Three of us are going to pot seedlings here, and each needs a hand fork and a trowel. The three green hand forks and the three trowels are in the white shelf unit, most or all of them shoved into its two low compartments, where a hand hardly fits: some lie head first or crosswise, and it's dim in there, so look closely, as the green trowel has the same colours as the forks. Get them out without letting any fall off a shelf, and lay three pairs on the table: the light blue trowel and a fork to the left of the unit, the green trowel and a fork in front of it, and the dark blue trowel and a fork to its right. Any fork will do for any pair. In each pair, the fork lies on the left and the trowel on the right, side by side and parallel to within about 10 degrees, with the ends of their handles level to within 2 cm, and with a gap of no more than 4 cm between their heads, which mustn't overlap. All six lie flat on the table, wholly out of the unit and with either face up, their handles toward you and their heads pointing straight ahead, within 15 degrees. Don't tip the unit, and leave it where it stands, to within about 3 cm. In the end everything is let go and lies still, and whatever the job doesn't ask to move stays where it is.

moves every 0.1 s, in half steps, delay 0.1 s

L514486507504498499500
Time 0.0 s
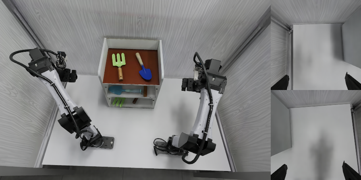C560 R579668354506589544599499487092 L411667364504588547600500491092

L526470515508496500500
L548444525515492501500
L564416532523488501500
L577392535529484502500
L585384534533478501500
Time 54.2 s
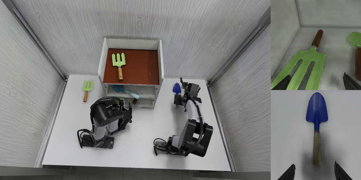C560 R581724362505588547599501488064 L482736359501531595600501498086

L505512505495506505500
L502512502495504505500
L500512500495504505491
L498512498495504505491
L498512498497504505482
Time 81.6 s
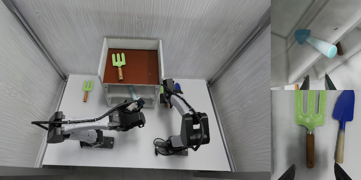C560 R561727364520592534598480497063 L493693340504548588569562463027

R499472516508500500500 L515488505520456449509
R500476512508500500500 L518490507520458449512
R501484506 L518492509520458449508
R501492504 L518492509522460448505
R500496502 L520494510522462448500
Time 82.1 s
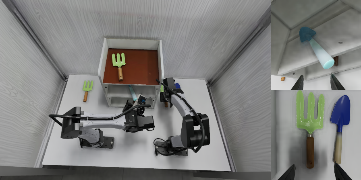C560 R561724365520590538598480496063 L498694342491541591589544488043

L520496510522464448500
L520496510522466450500
L514496507521474461500
L510496508517478466500
L508494509516480468500
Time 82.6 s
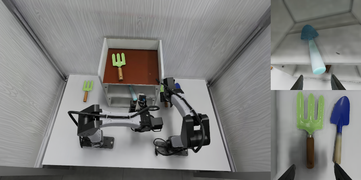C560 R561724365520590538598480496063 L503695343483537591597522509044

L508496509517480472500
L504498507514486481500
L506500507514486481500
L506498507514486481500
L504498507511488485500
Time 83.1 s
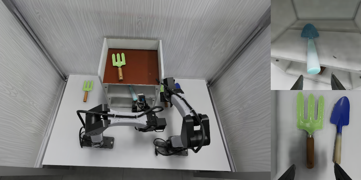C560 R561724365520590538598480496063 L506696343479535591598508520044

L499496506510492490500
L493494506507496496500
L493494506506498501500
L493496506507500503500
L491496506507500505500
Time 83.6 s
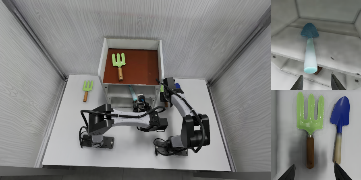C560 R561724365520590538598480496063 L507696344478534591597501523044

L491496504505500505500
L491498504
L493502504
L494504501
L494506499
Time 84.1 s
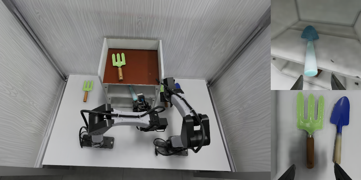C560 R561724365520590538598480496063 L507695344478532592597501523044

L496506499
L498504498
hold
hold
L491504504500502500500
L482506510500504500500
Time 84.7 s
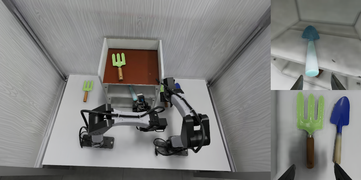C560 R561724365520590538598480496063 L506696344477531592597503523044

L477502519500506500500
L476488523498506500500
L481484524499506506500
L488488523498506511500
L492492522498506511500
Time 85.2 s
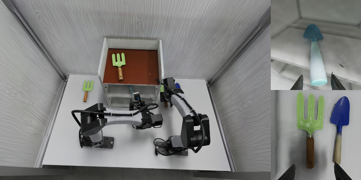C560 R561724365520590538598480496063 L502698349479532592598500522044

L494492520500504508500
L493488516499504506500
L495488513499504504500
L487490509
L482490502
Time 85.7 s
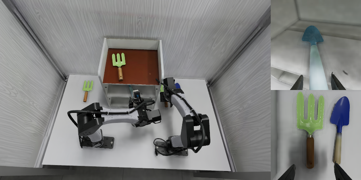C560 R561724365520590538598480496063 L501699352479532593598503521044

L487492498
L496492499
L500492500500502498495
L500492500499502496495
L502492500499502496495
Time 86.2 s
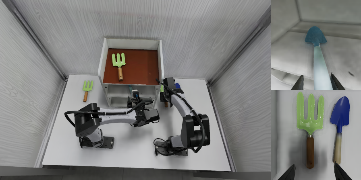C560 R561724365520590538598480496063 L499698352479531593598505520040

L502492500499502496495
L502496500500500498495
L502500500500500498495
L502500500500500498495
L502500500500500498495
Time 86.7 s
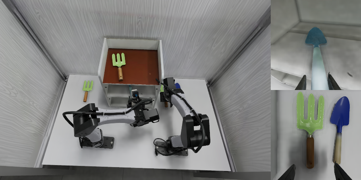C560 R561724365520590538598480496063 L499697352480532593598504520032

L500500500500500498495
L500500500500500500495
L500498500500500500495
L500498502500500500495
L500498502500500500495
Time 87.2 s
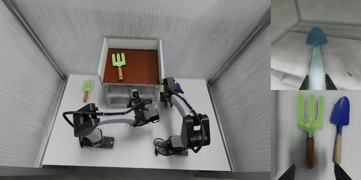C560 R561724365520590538598480496063 L499698352480532593598504520025

L500498500500500500495
L500498500500500500495
L502498500500500498508
hold
L504496489493500497500
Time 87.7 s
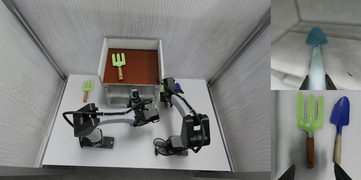C560 R561724365520590538598480496063 L499698352480532593598504520024

L506494480485500495500
L514492469475500487500
L523490463467498480500
L528496456459498478500
L531504451454498475500
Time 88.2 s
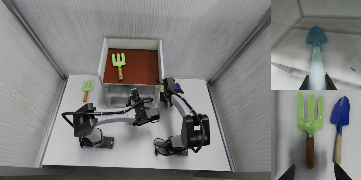C560 R561724365520590538598480496063 L498695348478547586598508521024

L530512447448500478500
L527516443445500479500
L528516437445500481500
L525516434445500483500
L522514447458500486500
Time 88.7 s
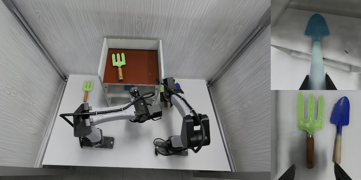C560 R561724365520590538598480496063 L501695339483572568598505520025

L522488448473500489500
L522462447484500493500
L524466460492500491500
L524486479496498493500
L514502489
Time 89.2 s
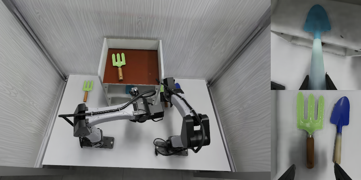C560 R561724365520590538598480496063 L502690331487580559598502519025

L513504491
L513502493
L513502493
L509502494
L505500497
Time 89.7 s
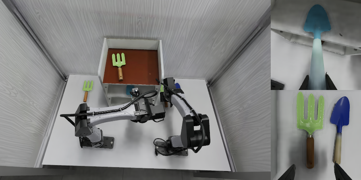C560 R561724365520590538598480496063 L504691330486580558598502520025

hold
hold
hold
hold
L504496481503504493500
L509490463504508489500
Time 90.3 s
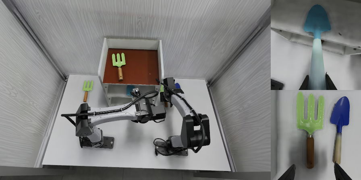C560 R561724365520590538598480496063 L505691330487580558598502519025

R504504491504502501500 L510484441504512479500
R508508480509502502500 L506478429505512473500
R508514472509502502500 L498480439503508475500
R509528453509504502500 L489490439497504476500
R509536445511506502500 L484498434493504477500
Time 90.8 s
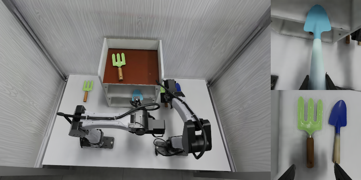C560 R561722364519587546598482494063 L509686315507580559599486508025

R510538439513508503500 L481498428491506475500
R497544433519510504500 L464512436479498480500
R483552428525512503500 L448530447469492486500
R482550432521512502500 L447536460468490492500
R477548437523516501495 L437546472465486499500
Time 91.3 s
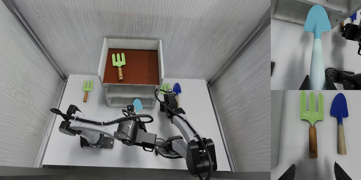C560 R558728352516578560599487491063 L504687302519585549596474509025

R468544443527518501495 L429556484462482506500
R480540453522518499495 L439552490469484506500
R488530464522522499494 L436554497469480508500
R488522472524522499494 L431558504469476510500
R488520474522518499500 L436556505471478510500
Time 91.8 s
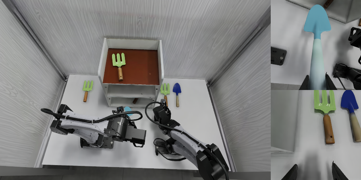C560 R546732345513567573599493490053 L492695301511594534595481524025

R483514479524518499494 L433554503471478510500
R472512483528516498495 L429558504474476512500
R469510486528514498500 L430556506474478512500
R474504491530514496500 L428554509476482513500
R469494498530514498500 L425554513478484513500
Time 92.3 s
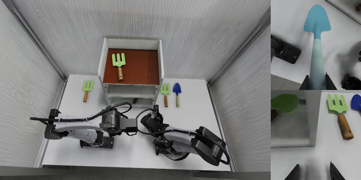C560 R535735341512557581599495489048 L479704304500598520589491545025

R458486505533512499500 L419554515479486515500
R471480508527512503500 L444540505484494511500
R463482510529510502500 L449532512490502510500
R449484512533508501500 L442528524492504510500
R437488513533506499500 L435530532495504513500
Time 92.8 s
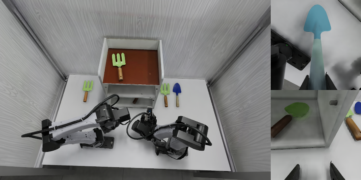C560 R523734342512545588599498488048 L467710309493599513582498557025

R439488512532506497500 L438528537500514512500
R438488515534508497500 L442524545504522511500
R436492515534508495500 L443522552509526513500
R444494516529508494500 L443522561513534514500
R454494514527508492500 L440522565515538515500
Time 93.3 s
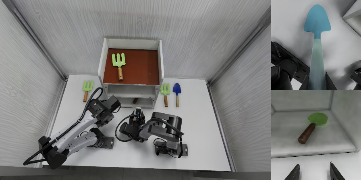C560 R506733346511530595599504487048 L457712320490598518583498556025

R468494511522508489500 L442520555515540515500
R489498504516506487500 L446522554516544517500
R504498499512506487500 L449524560516546517500
R512500498508504488500 L455524550511542516500
R511502496506504489500 L461526549510546516500
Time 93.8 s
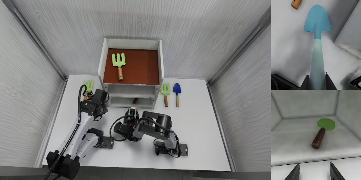C560 R500732348513523596599505486048 L447714335488593535590495543025

R511504496506504489500 L469530555511548512500
R511504496506504491500 L475530548508544511500
R507502496505502493500 L481538547506544509500
R505500497 L483540557510544508500
R506500499 L490536539507536505500
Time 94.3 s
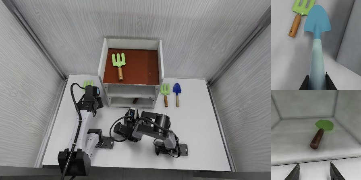C560 R501732347515520597599501485048 L439716350490586550597498524025

R504502499 L493542536505536505500
R504504499 L493544546511538504500
R504504499 L490548553513538503500
R504504499 L494558542509538504500
R504502499 L504548520504530501500
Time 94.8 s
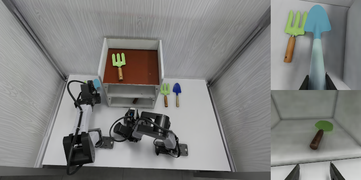C560 R501732347515520597599501484048 L435723363496581558600500507025

R504504499 L506548511504526501500
R502502500 L504546511506520499500
L502550508504518499500
L505542497500514498500
L506536491500512498500
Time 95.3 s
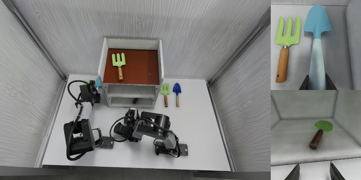C560 R502732347515520597599500484048 L435730368501579561600501496025

L504532491502508500500
L502534489502508498500
L504534489500506498500
L504532489500506498500
L504532489500506498500
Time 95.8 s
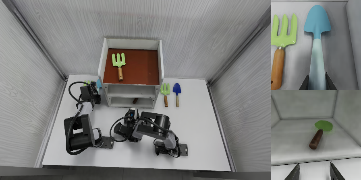C560 R502732347515520597599500484048 L435733369502578562600501495025

L504532489500506498500
L503526487500506498500
L503518485
L503512487
L503512487
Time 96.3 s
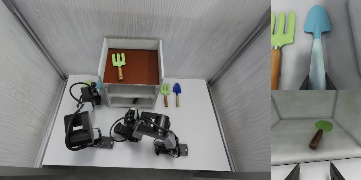C560 R502732347515520597599500485048 L435736369503579562600501494025

L503512487
L503512487
L502508489
L501500496
hold
hold
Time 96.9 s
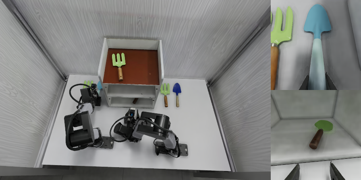C560 R502732347515520597599500485048 L436738367505579561600500492025

hold
hold
hold
hold
hold
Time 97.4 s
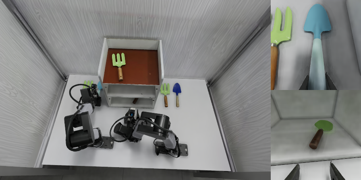C560 R502732347515520597599500485048 L436737367505578562600500491025

hold
R498500502500504502500 L493508504
R497500505500508502500 L487516505
R488494519504514507500 L489526504
R480490533505518513500 L495534497
R488492541507516513500 L501534496494502499500
R498494549509514513500 L503532495
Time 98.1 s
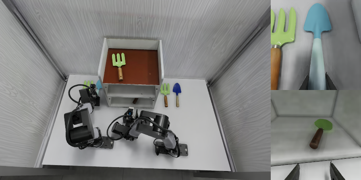C560 R501733350521522595598499479048 L433739369504577564600501492025

R506498548505508503500 L503528493494502499500
R515504544500504488500 L504522491493502497500
R520512539494500479500 L504520491493502497500
R521520534491498475500 L504518491493500497500
R517522531491498477500 L504518491494500499500
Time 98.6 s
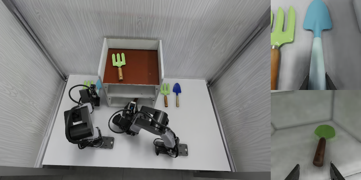C560 R501730359523519595596510475048 L433741369504577564600501492025

R514524528492498479500 L504518491494500499500
R513524522492498481500 L504516491
R512522520493498485500 L503512493
R513518514494498489500 L503508495
R518518510496498489500 L501506496
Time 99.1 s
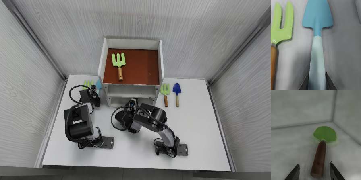C560 R503732364524519595597505475048 L433742368505578562600501492025

R527516503496498491500 L500504498
R536516497494498489500 L500504498
R528516496494498489500 L500504498
R515508501497500495500 L499504496
R507504505497500496495 L499504496498500500540
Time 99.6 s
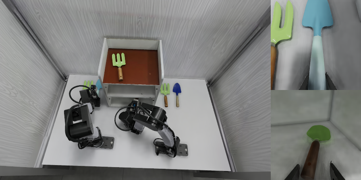C560 R507733363523520595597502476048 L433742368505578562600501492025

R505504505497500496495 L499504496498500500540
R505504505497500496495 L497504496498498500519
R505502505497500496495 L497502496
R505502503497500496495 L497502496
R505502503499500496495 L497502496
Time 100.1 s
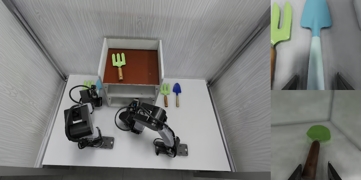C560 R507733363523520595597503476039 L434742368506578563600500491063

R504502501499500496495 L497502496
R504504501499500496495 L497502496
R502504498500500498495 L496502499
R502504498500500498495
R502504498500500498495
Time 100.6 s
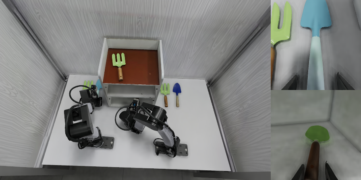C560 R507733364523520595597501476031 L434742368506578563600500491063

R502504498500500498495
R502504498500500498495
R502504498500500500495
R502504498500500500495
R500504500500500500495
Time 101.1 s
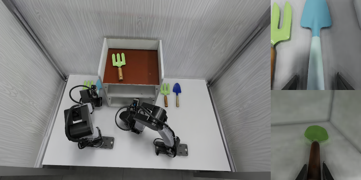C560 R508733364523520595597501476022 L434742368506578563600500491063

R500504500500500500495
R500502500500500500495
R500502500498500498495
R500502500498500498508
hold
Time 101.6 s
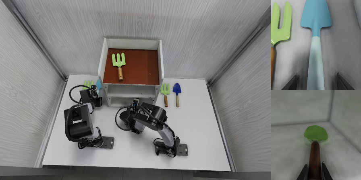C560 R508733364523520595597502476021 L434742368505578563600500491063

R496498491 L498492498
R494496481 L498482498
R492492473496500503500 L500466498
R490490471493498506500 L501450504
R482488471489498515500 L499426504510502498500
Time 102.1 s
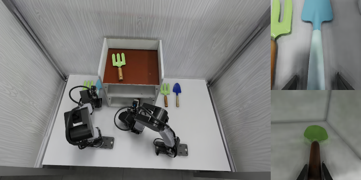C560 R510733361528521594596493473022 L434742363504582557600500493063

R472488471484496524500 L498406509516504499500
R463488469479496537500 L495386524523504501500
R454490467475498546500 L492372538529506502500
R448490464468500554500 L492396542529506502500
R441490463463502557500 L495420544527508501500
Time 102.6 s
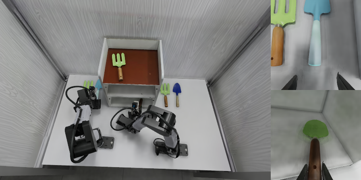C560 R512734353531537588595481474022 L433733358502584554600500495063

R441490459458504556500 L500440539522508499500
R441490459458504552500 L502444538522508499500
R440488455457504550500 L502444540522508499500
R441486451456504546500 L502444540522508499500
R442486445456504542500 L503450534520508500500
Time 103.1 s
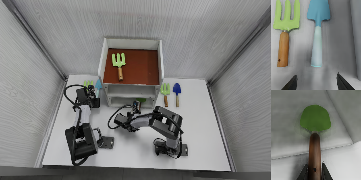C560 R509736345527565571596488474022 L433729360503582557600500494063

R442484445459504539500 L502468522514506499500
R446482454470502535500 L502484512508504498500
R450470465482502530500 L501494506
R454458477493502526500 L500496502
R456450485501502524500
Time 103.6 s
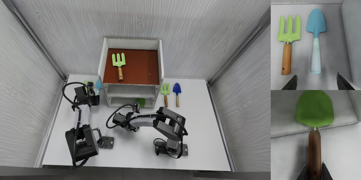C560 R507738336524580555596489474022 L434726363505579561600500491063

R458446492505502524500
R460444496507502523500
R461442500509502523500
R461442500510500520500
R461444500510500520500
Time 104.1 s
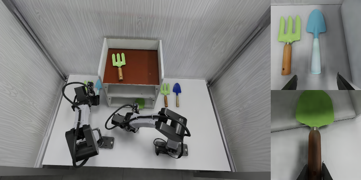C560 R506736334523582553596490474022 L434725363505579562600500491063

R464448503510500520500
R466452505510502520500
R467454507510502518500
R467456507510500518500
R467458507510500518500
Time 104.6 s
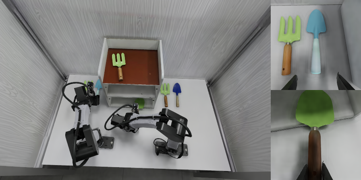C560 R505734333522582553596491474022 L434725363505578562600500491063

R469458506510500518500
R473464508509500514500
R485478505506500509500
R495490505
R501496504
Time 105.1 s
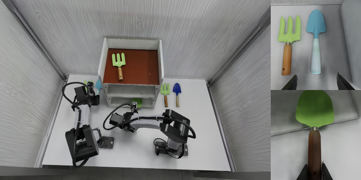C560 R501730333516582555597499474022 L434725363505578562600500491063

R501496504
R500496502
hold
hold
hold
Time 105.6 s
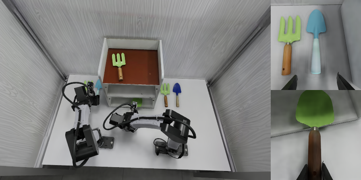C560 R501729334516581556596499474022 L434725363505578562600500491063

R502496481502498500500 L505484493
R504492460502494500500 L509466484
R510488439502492500500 L515444472500498498500
R518492427502492500500 L520432467
R524500436502494498500 L519442474
